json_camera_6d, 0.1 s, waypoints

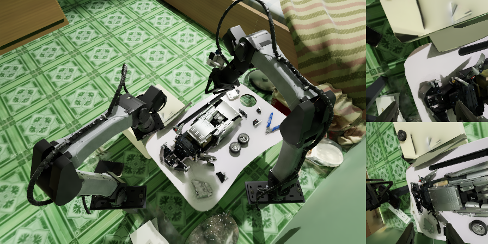R 103 -111 775, -52 47 72, 80 -3 60, 38. L -124 34 820, 3 28 96, 90 -43 10, 66. Camera 1121, -3 -51 -86
{"right": {"position": [0.103, -0.111, 0.775], "rotation": [-0.303, -0.885, 0.355, 0.800, -0.034, 0.599], "gripper": 0.038}, "left": {"position": [-0.124, 0.034, 0.820], "rotation": [-0.439, -0.859, 0.264, 0.898, -0.428, 0.098], "gripper": 0.066}}

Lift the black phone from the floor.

{"right": {"position": [0.099, -0.106, 0.771], "rotation": [-0.330, -0.871, 0.364, 0.781, -0.035, 0.624], "gripper": 0.037}, "left": {"position": [-0.221, 0.060, 0.841], "rotation": [-0.635, -0.720, 0.279, 0.772, -0.596, 0.219], "gripper": 0.066}}
